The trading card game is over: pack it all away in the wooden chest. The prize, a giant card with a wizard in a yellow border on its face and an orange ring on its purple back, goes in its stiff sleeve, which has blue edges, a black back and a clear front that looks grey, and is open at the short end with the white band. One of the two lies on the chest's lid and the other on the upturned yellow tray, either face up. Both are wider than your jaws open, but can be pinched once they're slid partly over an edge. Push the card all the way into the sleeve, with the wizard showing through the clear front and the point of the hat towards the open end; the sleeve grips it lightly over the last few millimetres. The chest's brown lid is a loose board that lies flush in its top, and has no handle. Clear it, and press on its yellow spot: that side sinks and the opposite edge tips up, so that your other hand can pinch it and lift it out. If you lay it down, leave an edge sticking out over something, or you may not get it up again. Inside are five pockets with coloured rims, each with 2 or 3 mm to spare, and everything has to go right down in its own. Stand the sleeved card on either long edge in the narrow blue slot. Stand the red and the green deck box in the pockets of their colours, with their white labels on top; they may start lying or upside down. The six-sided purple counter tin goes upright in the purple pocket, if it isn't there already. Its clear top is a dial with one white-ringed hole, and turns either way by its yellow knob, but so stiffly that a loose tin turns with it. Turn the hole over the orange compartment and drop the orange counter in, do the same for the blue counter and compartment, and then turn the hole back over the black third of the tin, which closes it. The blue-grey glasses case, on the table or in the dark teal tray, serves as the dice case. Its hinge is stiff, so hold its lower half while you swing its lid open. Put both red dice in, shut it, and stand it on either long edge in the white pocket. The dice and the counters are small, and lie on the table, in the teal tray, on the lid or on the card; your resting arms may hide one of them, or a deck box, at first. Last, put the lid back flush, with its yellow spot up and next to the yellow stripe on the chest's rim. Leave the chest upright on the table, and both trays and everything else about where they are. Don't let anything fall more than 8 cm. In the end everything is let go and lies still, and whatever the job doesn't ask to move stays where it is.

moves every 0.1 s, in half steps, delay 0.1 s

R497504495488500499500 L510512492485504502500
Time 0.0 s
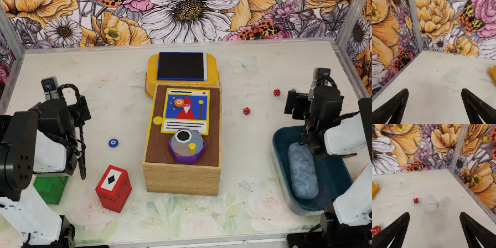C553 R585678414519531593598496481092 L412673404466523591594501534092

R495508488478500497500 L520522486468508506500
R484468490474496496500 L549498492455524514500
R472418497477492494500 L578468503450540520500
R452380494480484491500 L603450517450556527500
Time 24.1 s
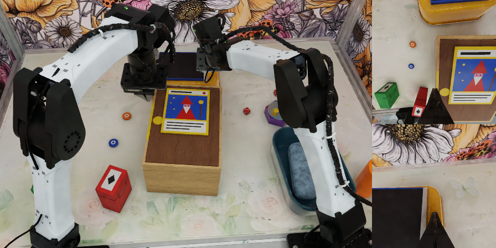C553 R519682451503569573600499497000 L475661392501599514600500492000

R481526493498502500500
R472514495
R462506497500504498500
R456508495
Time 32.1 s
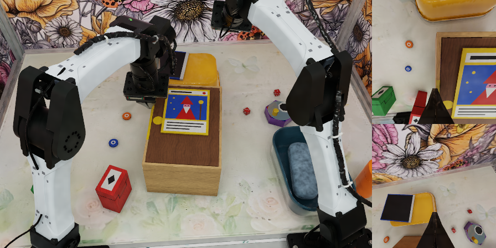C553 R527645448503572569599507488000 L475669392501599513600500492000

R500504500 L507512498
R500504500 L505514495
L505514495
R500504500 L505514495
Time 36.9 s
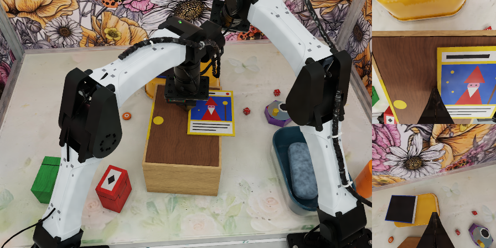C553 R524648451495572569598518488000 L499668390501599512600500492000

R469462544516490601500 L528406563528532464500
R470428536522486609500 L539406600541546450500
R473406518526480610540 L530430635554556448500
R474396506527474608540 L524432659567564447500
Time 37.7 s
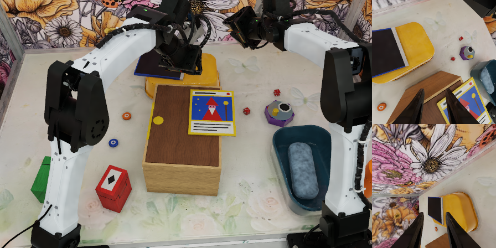C553 R529654454437540567547588491041 L503662423548580535580476445040

R513426365525438574500 L462432627604562478500
R517436348526434562500 L453436616609560486500
R514454337523436547500 L440444601609554492500
R513468332522440536500 L435448589612552499500
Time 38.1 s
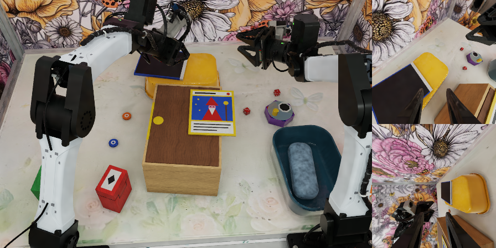C553 R534655439418518554519598496041 L495661438563562547564493423041

R506484335522446526500 L427452570612548505500
R503498338522450518500 L422450559615544508500
R491516355520458511500 L420450542616540512500
R483534370517464508500 L416452533617538517500
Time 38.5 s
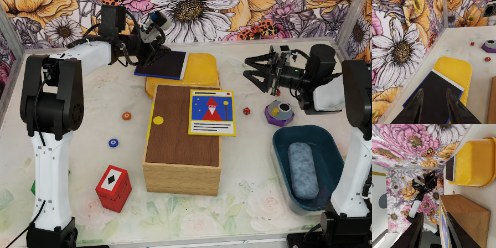C553 R537661415406503535503600499041 L480664449574539555545533417041

R476540405509474504500 L417456519616534523500
R476550432501482502500 L416462508615530525500
R480536456500486500500 L419470496613526528500
R486522466500488500500 L420478488610524529500
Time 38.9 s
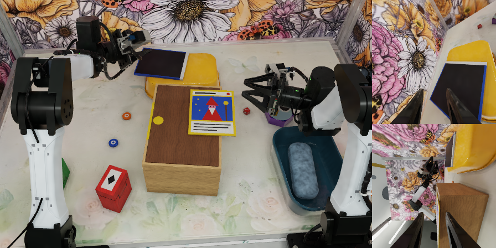C553 R535666407404501528501600500041 L468666452578522558531567432041

R492510473500490498500 L428486482601520531500
R494508474500492500500 L435490480594516529500
R494508474500492500500 L446494478583512529500
R494508474500492500500 L454500478578510528500
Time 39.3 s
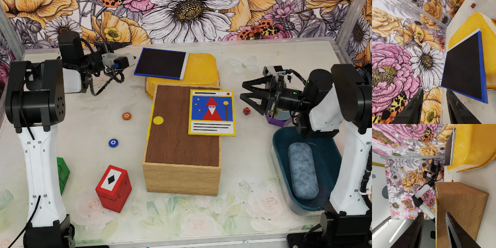C553 R534667406404501527501600500041 L456671450582508557515593465041

R494510474500492498500 L462508480568506525500
R493510478499492498500 L467514484563504522500
R495506486500494498500 L480526491553502519500
R498502491 L489538495546500515500
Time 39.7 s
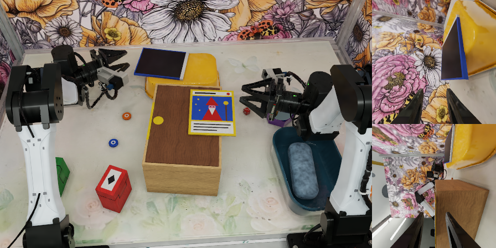C553 R533668403403501524501600500041 L453678448583502556505599489041

L496536499532500512500
L501530504521500507500
L496500507517498504500
L494474509519498505500
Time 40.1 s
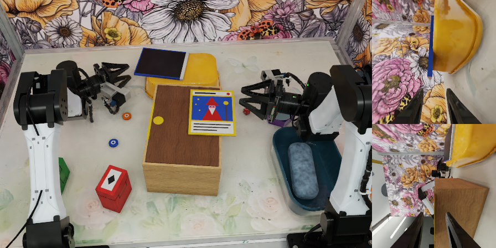C553 R533669402403502524501600500041 L453690447583502555501600493041

R500496502 L494462509520498503500
R500496502 L492462508518498502500
R500494502 L492464508516498502500
R500494502 L492466508514498503500
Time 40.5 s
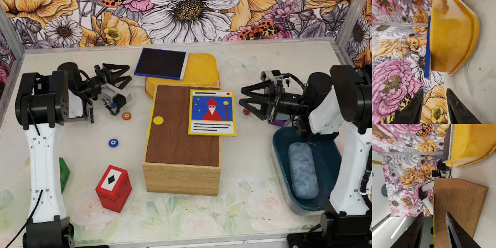C553 R533669402403502524502600499041 L454689448583501555501600497041

R500494502 L492472506510498502500
R500494502 L492476506508498502500
R500496502 L493476504506498501500
L495478505506498501500
